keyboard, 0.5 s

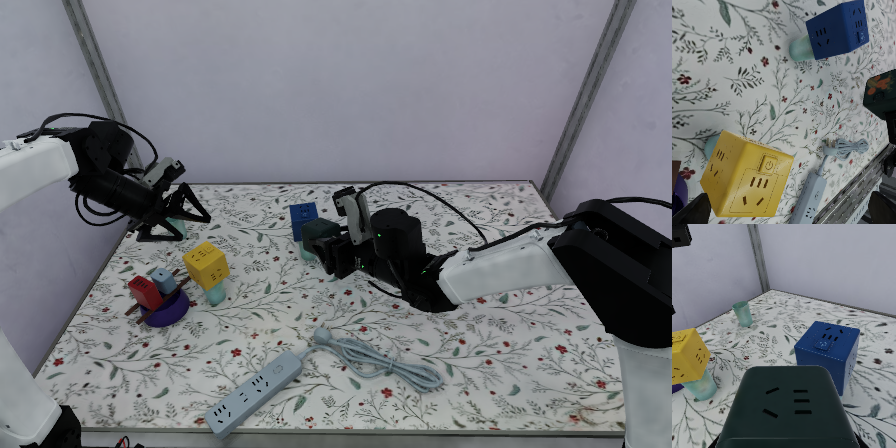R -30 496 535, -71 22 67, 71 15 69, 58. L -280 463 535, 65 74 19, 76 -62 -18, 93. Camera 650, -1 65 76, 100 2 0

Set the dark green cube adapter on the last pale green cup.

R> a35 r15 w24 i5 j4 x16 L> d33 r14 w16 k8 l19
